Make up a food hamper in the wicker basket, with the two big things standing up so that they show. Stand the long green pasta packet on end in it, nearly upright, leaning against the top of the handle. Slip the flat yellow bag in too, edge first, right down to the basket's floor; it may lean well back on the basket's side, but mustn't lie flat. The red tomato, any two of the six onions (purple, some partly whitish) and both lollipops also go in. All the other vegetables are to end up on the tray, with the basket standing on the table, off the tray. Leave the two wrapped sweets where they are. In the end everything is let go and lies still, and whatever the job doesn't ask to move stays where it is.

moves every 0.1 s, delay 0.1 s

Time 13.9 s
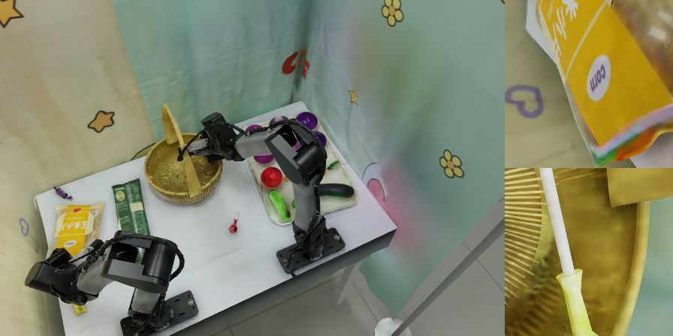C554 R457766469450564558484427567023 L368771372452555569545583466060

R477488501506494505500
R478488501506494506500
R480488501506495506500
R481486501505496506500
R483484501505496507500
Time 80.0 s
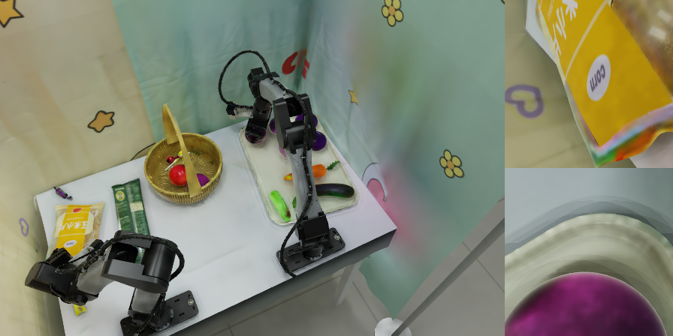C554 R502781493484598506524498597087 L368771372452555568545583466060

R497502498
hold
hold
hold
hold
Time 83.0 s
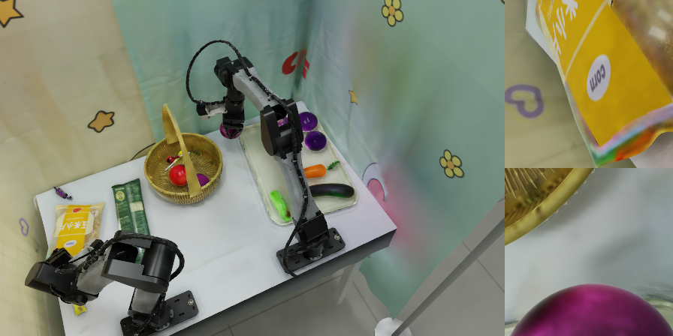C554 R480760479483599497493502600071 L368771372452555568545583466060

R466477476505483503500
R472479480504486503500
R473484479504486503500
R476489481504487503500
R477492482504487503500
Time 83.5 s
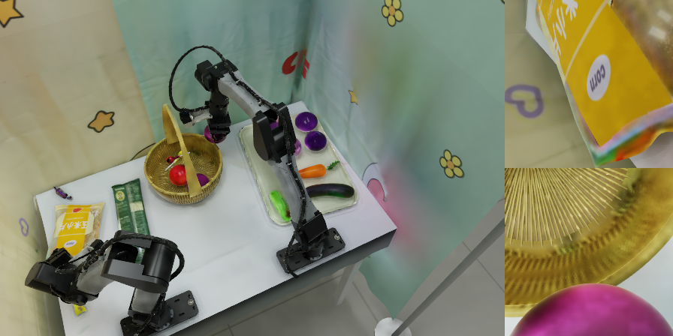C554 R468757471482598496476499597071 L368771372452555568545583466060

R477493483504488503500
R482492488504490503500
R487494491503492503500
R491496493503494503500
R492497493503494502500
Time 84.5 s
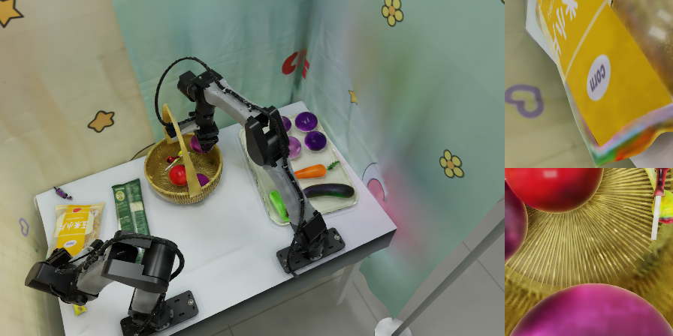C554 R458759462482598494461499592071 L368771372452555568545583466060

R495493496503496503500
R497492498503497503500
R498492500503497503500
R498490500503497503500
R498490500503497503500
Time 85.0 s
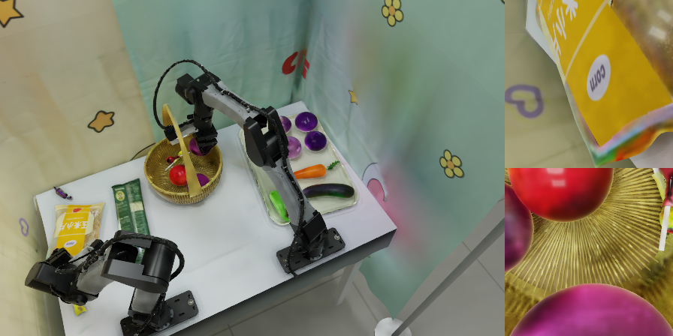C554 R457760461483598494459499591071 L368771372452555568545583466060

R498490500503498503500
R499490500503498503500
R499491499502499502500
R499493499
R499498500
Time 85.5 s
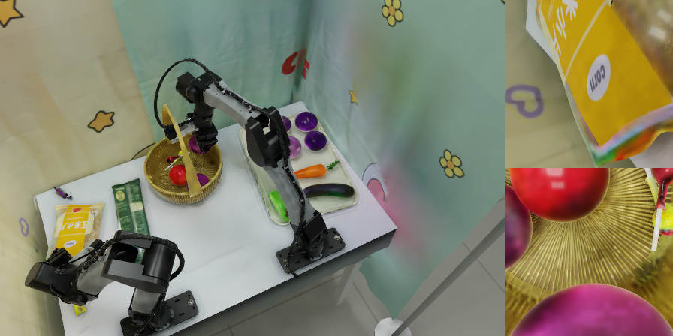C554 R457758461481598495458496591071 L368771372452555568545583466060

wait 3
R498512498499500498500
R496525495498500496500
R497534492496500494500
R500539492495501492500
R502538495495502492500
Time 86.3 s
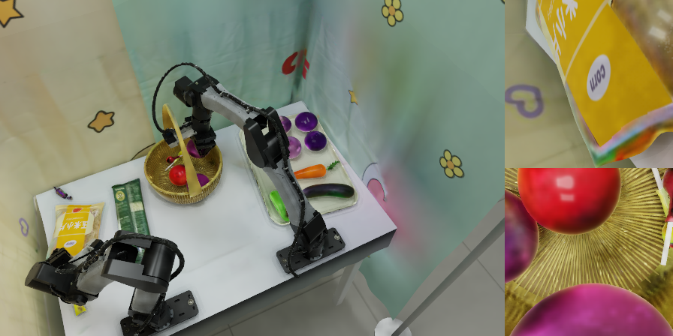C554 R455761459482598494455497589071 L368771372452555568545583466060

R504536498495503492500
R506535499496503492500
R507532499496502492500
R507530499497502492500
R506527499497502493500
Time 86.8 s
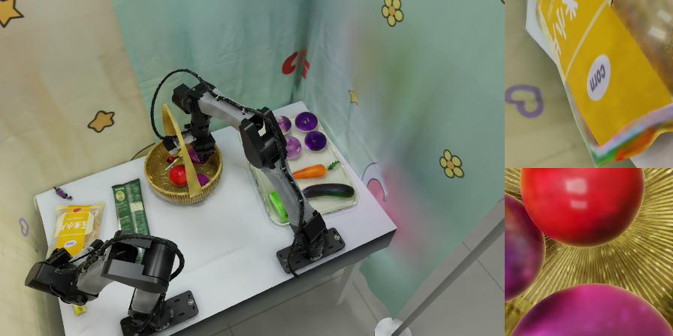C554 R455767457485598491456501590071 L368771372452555568545583466060

R507527499497502493500
R507527498497502494500
R507529498497502494500
R507529498497502493500
R506524500498502494500
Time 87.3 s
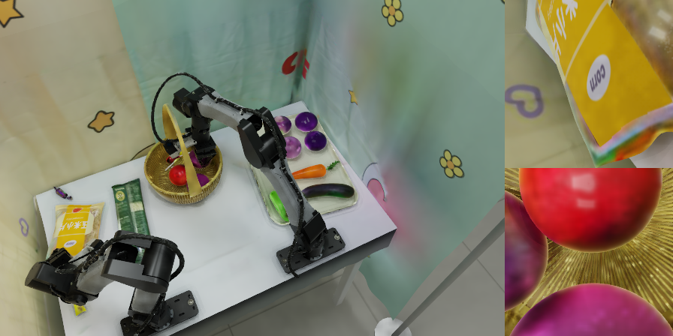C554 R456771456487599490456503590071 L368771372452555568545583466060

R505521500498502494500
R506521499498502494500
R506520499498502494500
R506520499497502494500
R507519499497502494500
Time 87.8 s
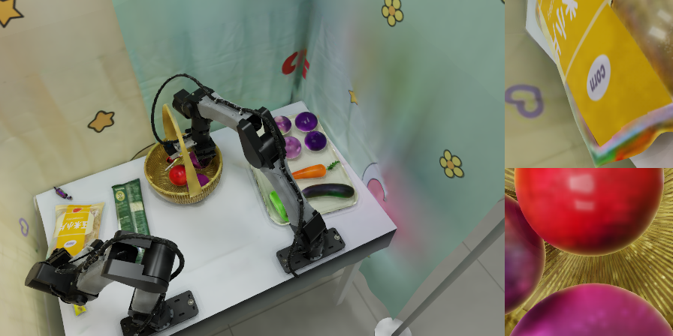C554 R456772457487599490456503590071 L368771372452555568545583466060

R506517499498502495500
R505510499499502497500
R503503500
hold
R499498502
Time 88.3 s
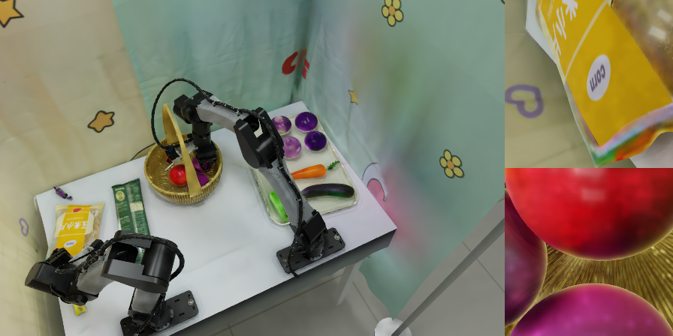C554 R458777456492599488458508590071 L368771372452555568545583466060

hold
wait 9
R499499500500499500514 L494502505500502507500
R500499500500499500508 L487504509500503514500
R500486499499501504500 L487512513499504516500
R500473499498504508500 L488515515499505516500
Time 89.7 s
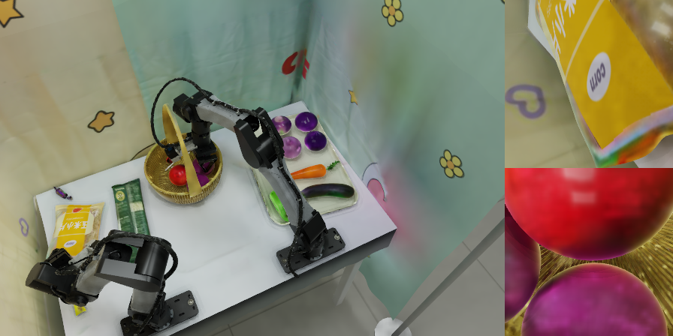C554 R457776457491599489458506590081 L366773373451553569541584465060

R502459500499507515500 L487508514500504514500
R506446504500509521500 L486502513501502513500
R506451504501508519500 L487495509501501511500
R507457506501509521500 L489497510501500509500
R509468504500510523500 L490499510501499507500
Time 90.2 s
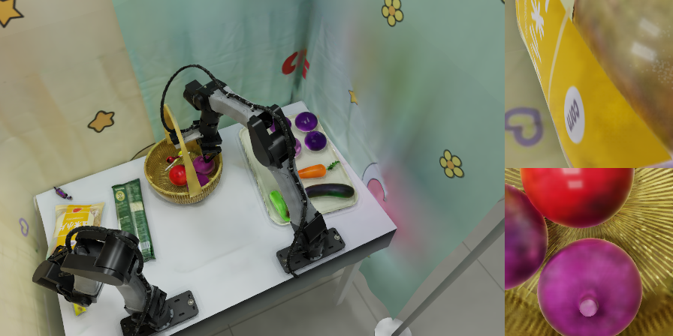C554 R459763459474596491465500594080 L364778378450548572531588463060

R515472500499511525500 L489502513501499505500
R517467505501513528500 L488501513502499504500
R514462506503513529500 L486499514502499503500
R511463504504512530500 L485497515502499503500
R511466501504511530500 L487494512502499503500
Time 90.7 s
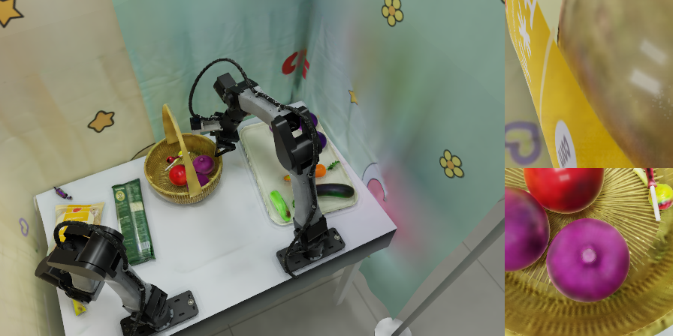C554 R469755459450586496482495598080 L362782383450547573529588463060

R513468500503511529500 L490493507502499503500
R514466501504511529500 L492494503502498503500
R514465501505511530500 L493494503502498503500
R516465499505510530500 L493494503501498503500
R517465499505510529500 L493494503501499503500
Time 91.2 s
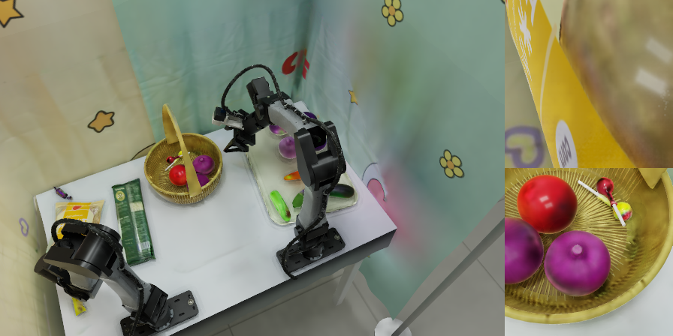C554 R479747457427568508503491600080 L361782384450547573529588464060

R518463499506509529500 L494494502501499503500
R519463497506509529500 L495495502
R521462496506509529500 L497496501
R522462495506508528500 L498498501
R514468497506504521500
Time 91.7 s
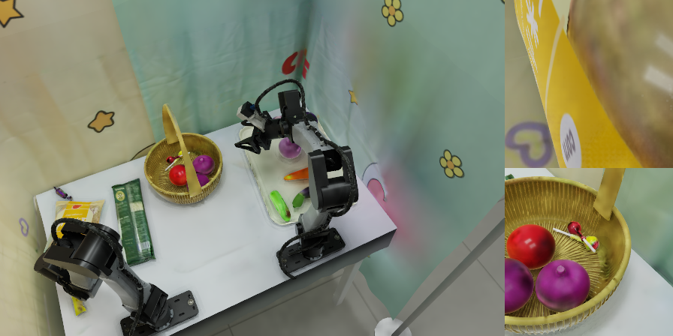C554 R490739456413542524524493597080 L360780385448545573528589465060

R513471496506503518500
R513474495506502516500
R516479493505503514500
R514479494505502513500
R507482495505501509500
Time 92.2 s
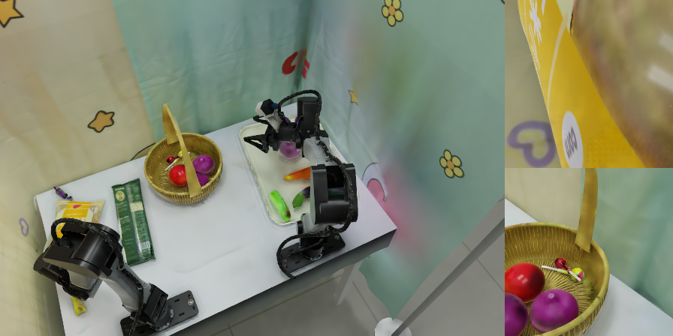C554 R497732456409524533534497594080 L359780385448544573527590465060

R507487495504501507500
R507489495503501506500
R509492495502502505500
R509493495502502505500
R509494494502502505500
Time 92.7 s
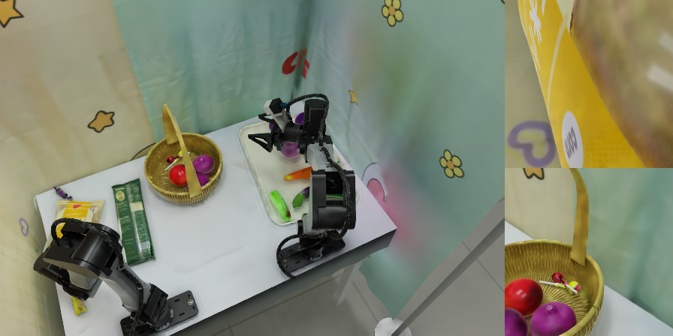C554 R500730456409517537537500593080 L359780385448544573527590465060

R508495495502502504500
R505495495503501503500
R502494496504500502500
R501495496504500501500
R501496497504500501500
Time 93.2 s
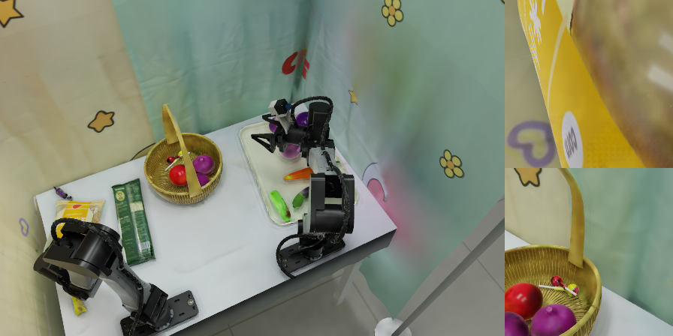C554 R503729455409514539540503592080 L359780385448544573527590465060

R501496497504500501500
R501497497504500501500
R501497497503500500500
R500497498
R500498499
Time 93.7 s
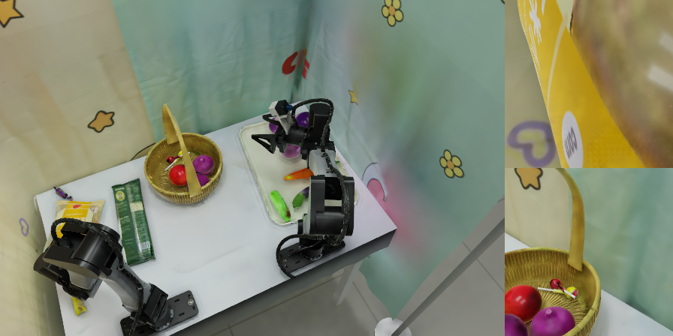C554 R503729454409513539540501592080 L359780385448544573527590465060

hold
hold
hold
L501500500500501500460
L501500500500501500460
L501500500500501500460
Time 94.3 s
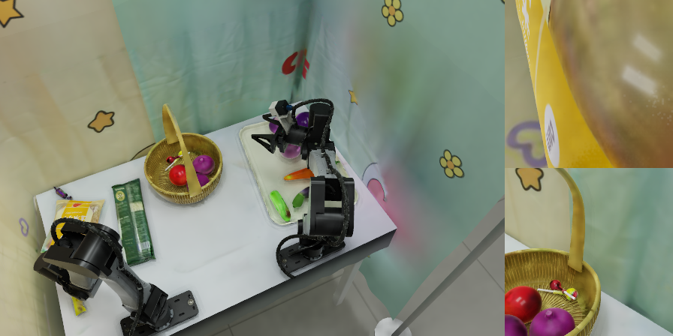C554 R503728454409513539540500592080 L359780385448544573527590465030

L501501500500500499479
L501500500500500500493
hold
hold
hold
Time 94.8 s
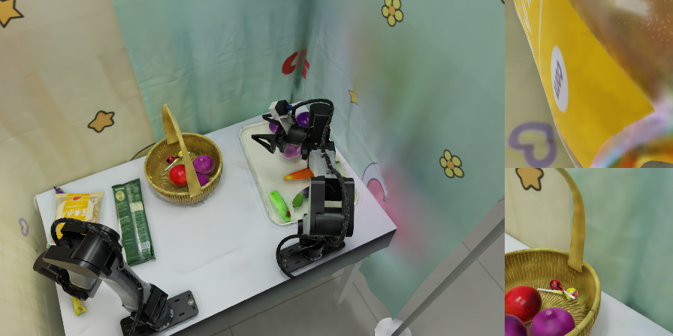C554 R503728454409513539540500592080 L359780385448544573527590465000

hold
hold
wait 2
L508501495495500493500
L514502491490499486500
L511493504484500484500
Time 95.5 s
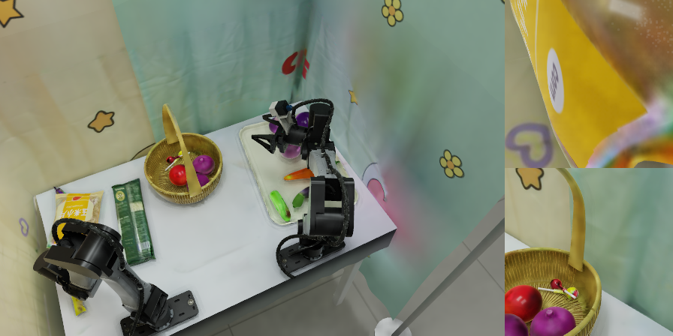C554 R503729454409513539540500592080 L360780385449547572529588464000

L504490518479500483500
L503498529477501483500
L505508527476499482500
L507515521477498483500
L506519521478497483500
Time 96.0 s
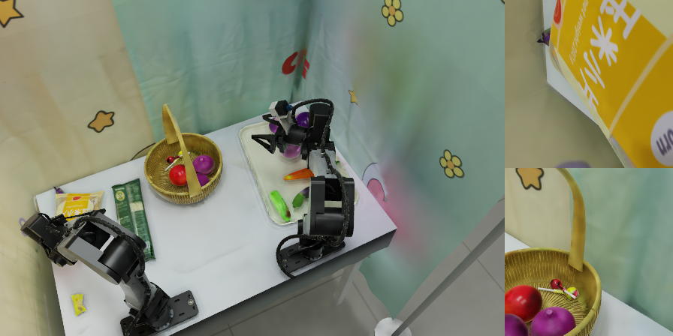C554 R503729454409513539540500592080 L359769399459563566534578447000

L505517524478497485500
L504514526479498486500
L504512527480498488500
L504513526480498488500
L505514526480498488500
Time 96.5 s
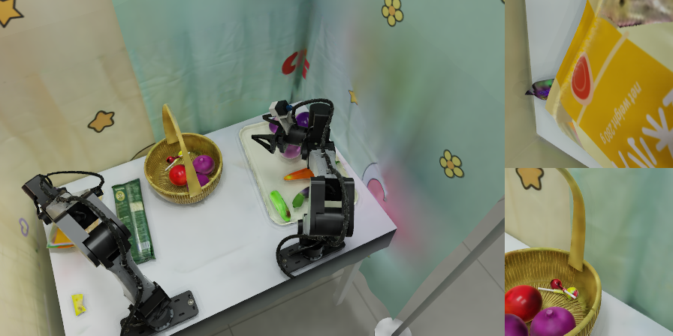C554 R503729454409513539540500592080 L359771416470579553540561431000

L506516527481499489500
L506517526481499490500
L506517522482499491500
L505517519485499492500
L504516515487499493500
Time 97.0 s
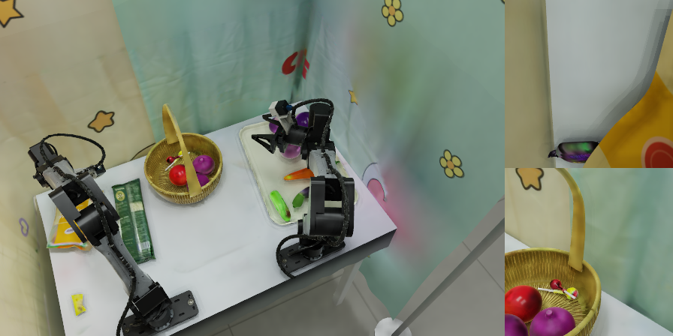C554 R503728454409513539540500592080 L358773433479589541542546422000

L502519511490499495500
L501522509491499496500
L502520501493498497500
L501521498494498498500
L500519497496498499500
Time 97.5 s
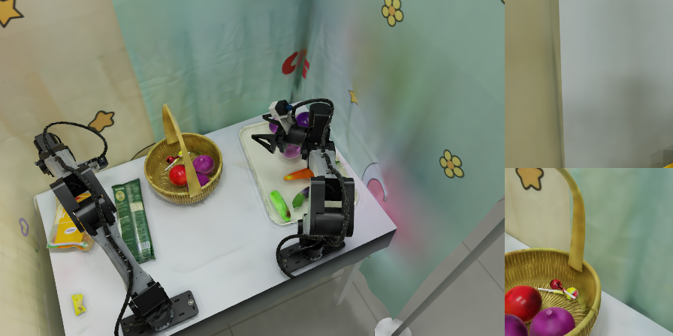C554 R503728454409513539540500592080 L358778441483592536543539419000

L499520498496499500500
L500522497496499500500
L501522495496499499500
L503521493496499499500
L503521492495499498500
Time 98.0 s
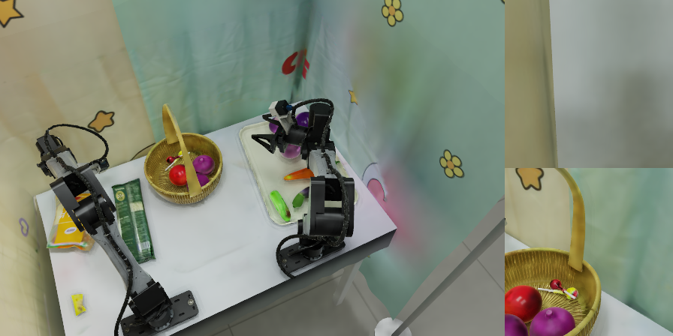C554 R503728454409513539540500592080 L358781441483592535543539419000

L503521492495499498500
L503520493495499498500
L502518493496499499500
L502516493496499499500
L502514493496499499500
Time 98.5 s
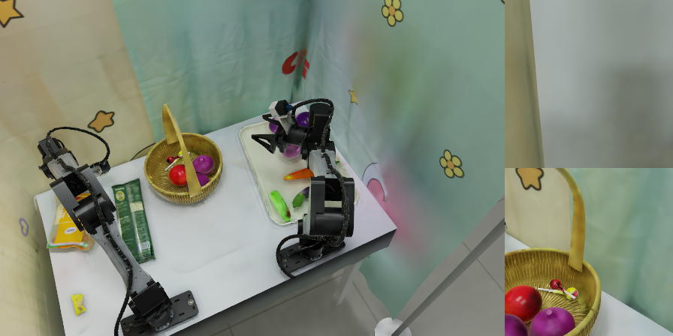C554 R503728454409513539540500592080 L358784441484592535543538418000

L502512494496499499500
L502512493496499499500
L502512493495499499500
L502511494496499499500
L502508495497499499500
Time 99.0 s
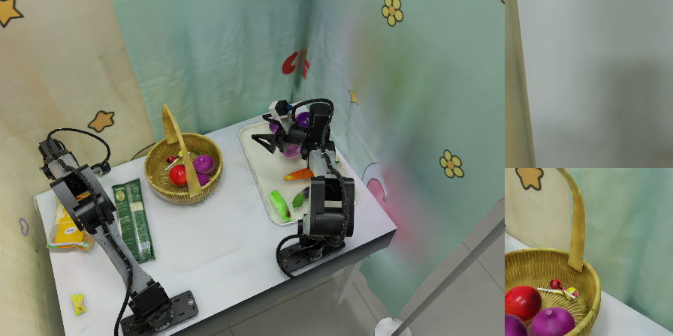C554 R503728454409513539540500592080 L358786440483593533543537418000

L503504496
L502501498
L502500499
hold
hold
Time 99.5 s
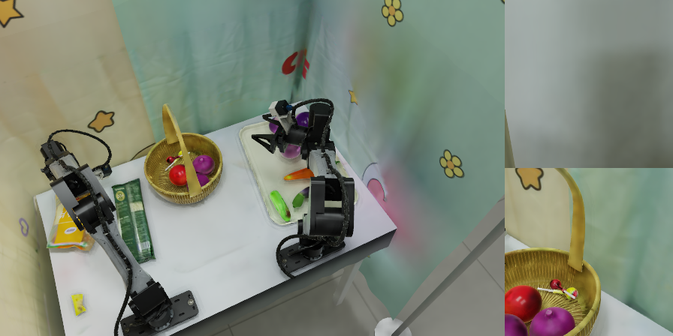C554 R503728454409513539540500592080 L359788439484594531544535417000

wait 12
L500498495
L501498489
L500497484
L498494481
L495494479
L491494476
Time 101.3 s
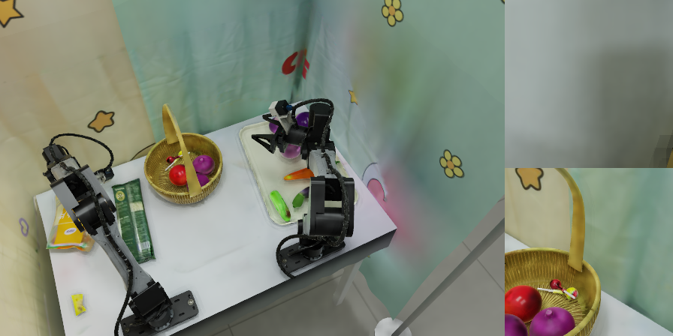C554 R503728454409513539540500592080 L360788436484593532544535417000

L488495475
L487496475
L488496477
L490496479
L492496482
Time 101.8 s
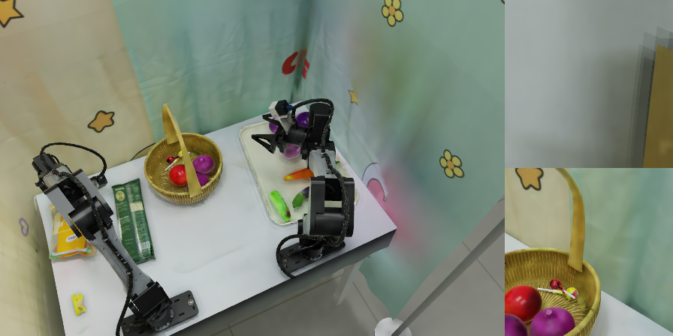C554 R503728454409513539540500592080 L357788429483593532545536418000

L495496487
L495496488
L495496488
L494496486
L493496484
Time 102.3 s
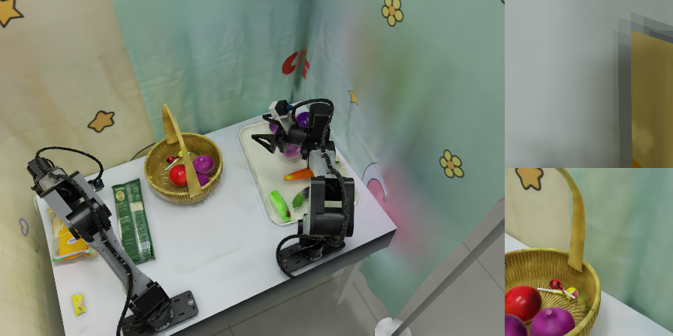C554 R503728454409513539540500592080 L355788426484593533544536418000

L493496485
L496496488
L498496491
L499496493
L499495493
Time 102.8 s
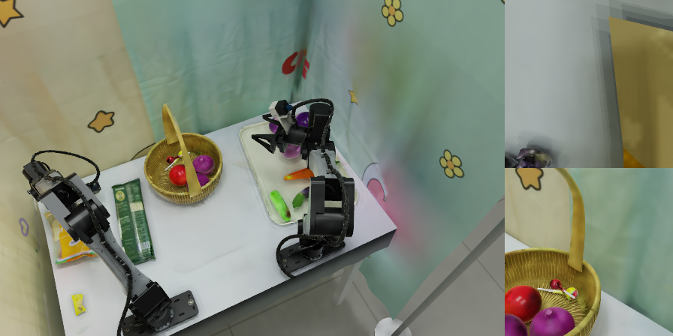C554 R503728454409513539540500592080 L353788424483593532544536418000

L499495493
L500496494
L501496496
L501498499
hold
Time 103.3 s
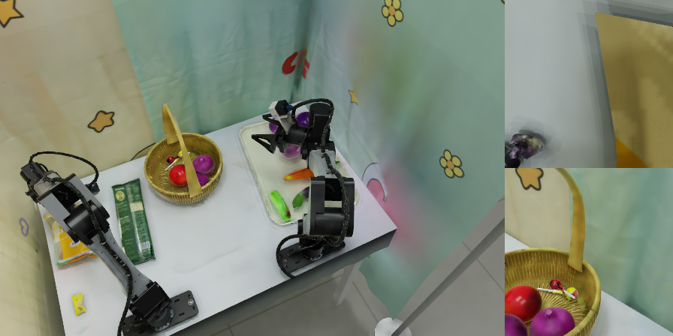C554 R503728454409513539540500592080 L353787422483593532544536417000

hold
hold
L500492502
L500486504502499499500
L497474508506499501500
L493465513510499503500
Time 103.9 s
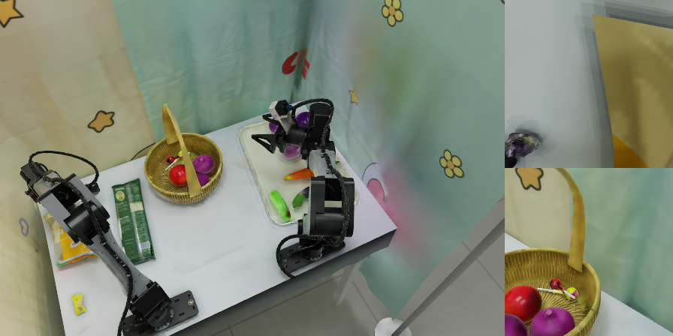C554 R503728454409513539540500592080 L354786421485594531544535417000

L491457504518497506500
L491454495525496509500
L496462482527495510500
L497469479528495511500
L496476487525497511500
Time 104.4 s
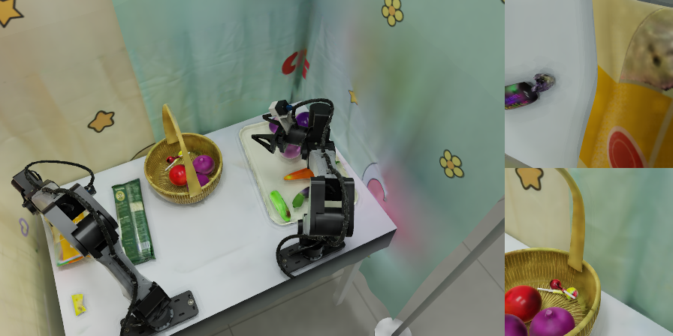C554 R503728454409513539540500592080 L356775412480587545546549427000

L497479488524498512500
L498479487524498512500
L501480481524498512500
L496479491520499511500
L496479492519500512500
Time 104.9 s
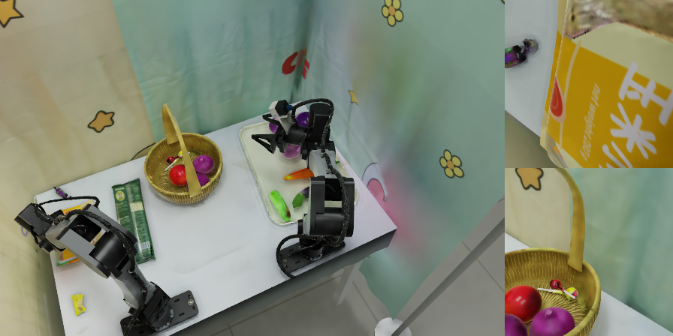C554 R503728454409513539540500592080 L361774398471574561547566442000

L499480488520500512500
L506484476521499511500
L501482486517500510500
L498481487517501511500
L497482484516502512500
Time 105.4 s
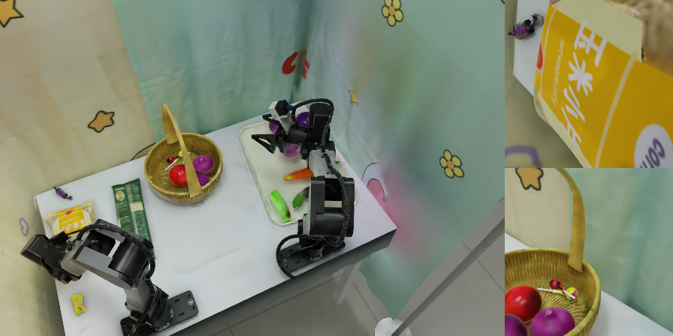C554 R503728454409513539540500592080 L365773387464561571546578457000

L502487476516501510500
L501487480514502510500
L498487487512502510500
L495488491509502509500
L493491492507501508500
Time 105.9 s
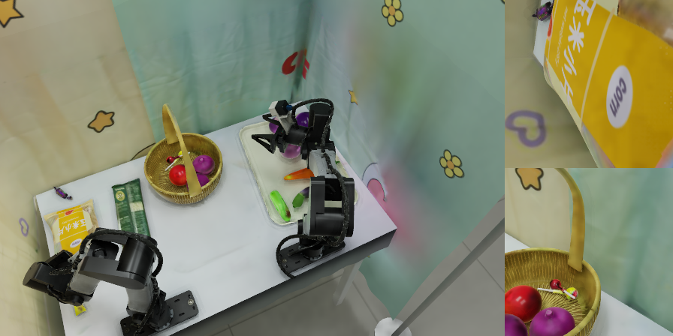C554 R503728454409513539540500592080 L367773376458549577545585471000

L493493494505501506500
L494496495504501505500
L495498496503501504500
L496500495503501503500
L496500495503501503500
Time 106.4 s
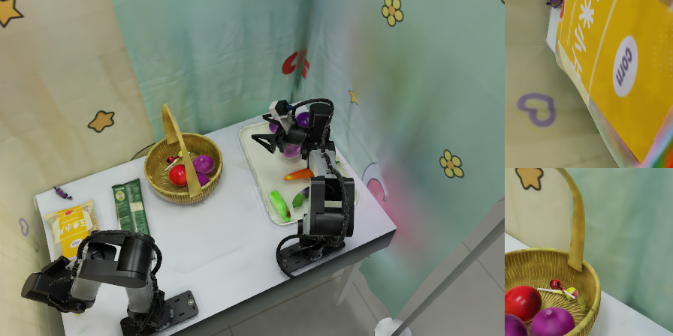C554 R503728454409513539540500592080 L366772372455544578543587476000

L496500495503501503500
L496499498502501503500
L497499501502502503500
L497498503502502503500
L497498503501502503500
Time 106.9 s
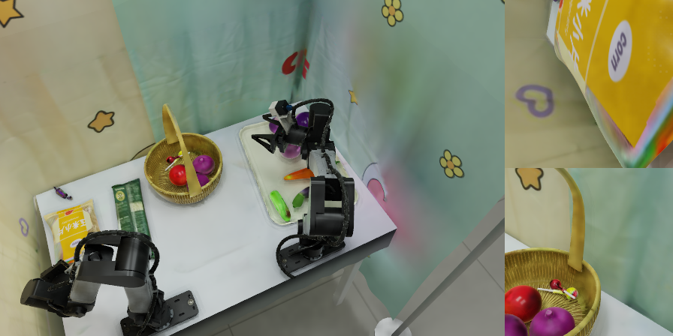C554 R503728454409513539540500592080 L366772370454543578543587477000

L496498502501501503500
L496499502501501503500
L497499502
L498499502
L499498501
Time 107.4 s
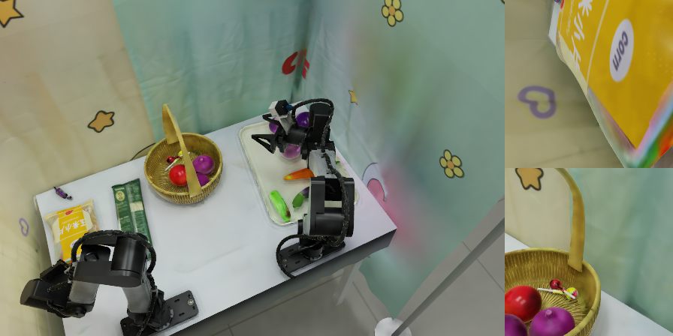C554 R503728454409513539540500592080 L365772370454542578541588477000

hold
hold
hold
hold
L501501500500500499540
L500501500500500499540
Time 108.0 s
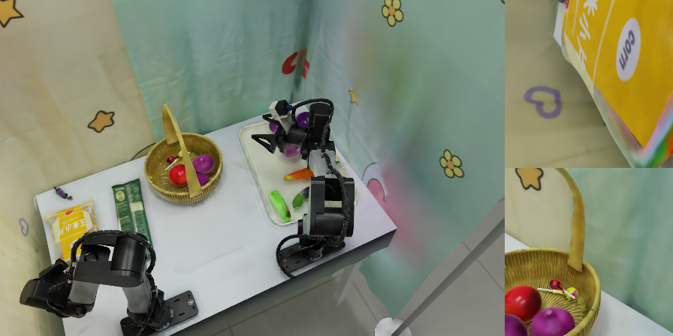C554 R503728454409513539540500592080 L365771370454541579540589477008

L500501500500500499540
L500501500500500499521
L500500500500500499513
hold
hold
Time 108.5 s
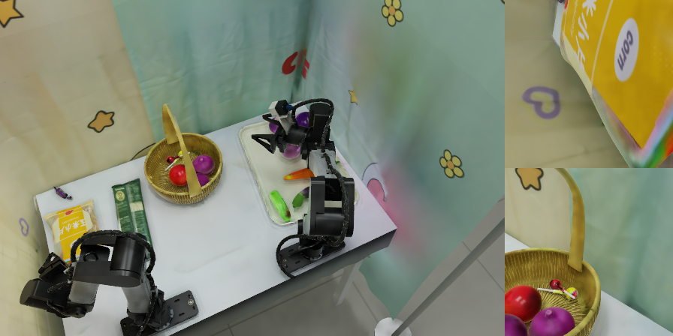C554 R503728454409513539540500592080 L365772370454541579540589477060

hold
hold
L496504502498501504500
L493509504495501508500
L492513506493502510500
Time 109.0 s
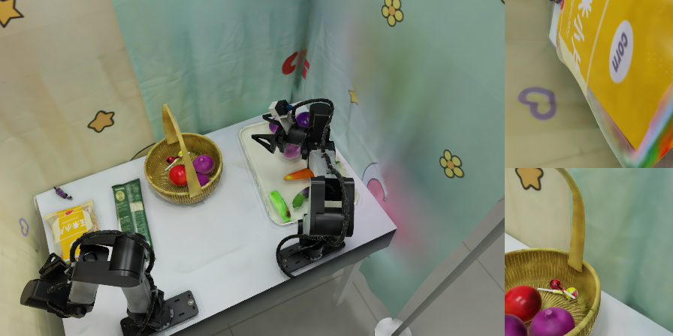C554 R503728454409513539540500592080 L365773371455542579541588477060

L492514507492502512500
L491511508493502513500
L490508510495501514500
L489504511495501513500
L488501511496500513500
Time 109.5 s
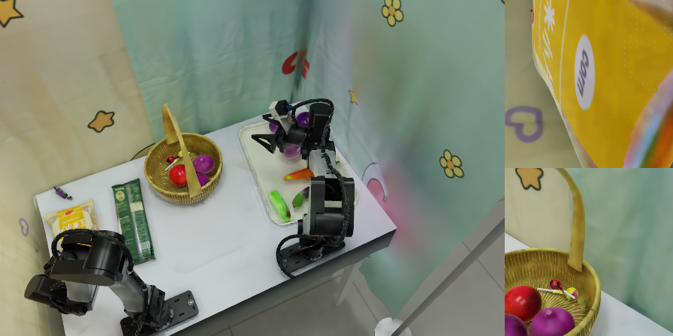C554 R503728454409513539540500592080 L364779375457542579534589471060

L487499510496499511500
L487499508497499509500
L487498507497498507500
L486497506498498507500
L487497506498498506500
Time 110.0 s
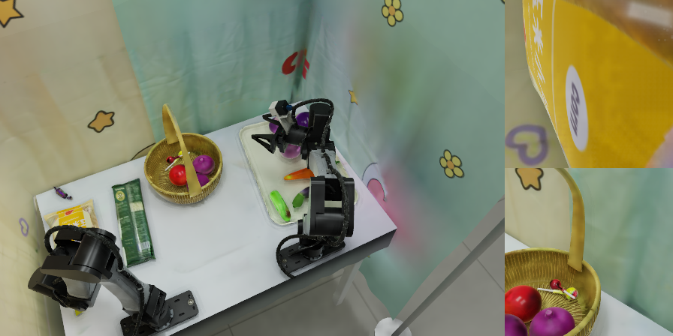C554 R503728454409513539540500592080 L363780380457542580526591467060

L489498506498498505500
L489498506498498505500
L490497504498498504500
L490497501499498504500
L491496499499497504500
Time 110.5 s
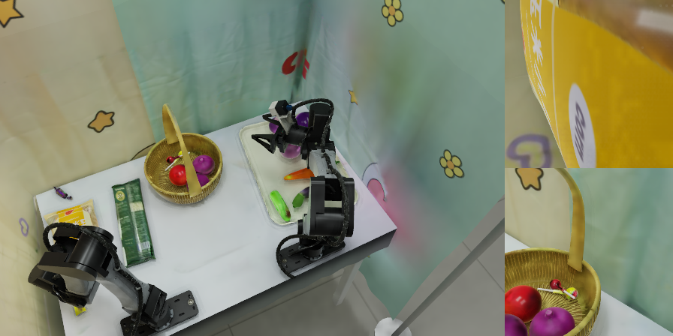C554 R503728454409513539540500592080 L362781383457542580525591466060

L492496499499497504500
L492496499499497504500
L492496499499498504500
L493496499500498504500
L494496500500499503500
L496497500
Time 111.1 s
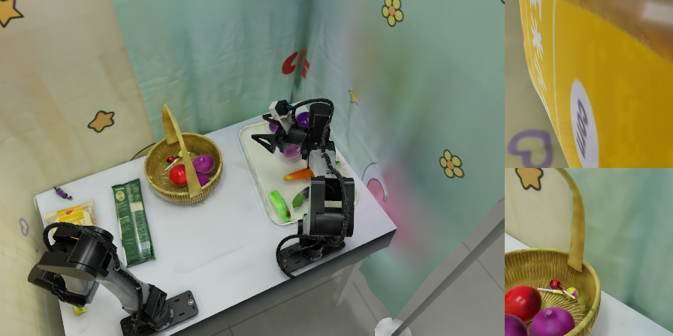C554 R503728454409513539540500592080 L360781383455542579524591465060

L497497500
L499498501
hold
hold
hold
